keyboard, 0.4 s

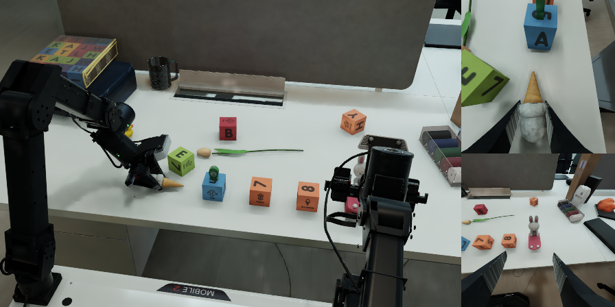R 266 566 637, 21 47 86, 97 1 -24, 74. L -180 741 843, 64 77 -7, -9 -1 -100, 36. Camera 762, 0 61 79, 100 0 0

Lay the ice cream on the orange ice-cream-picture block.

L> r19 x18
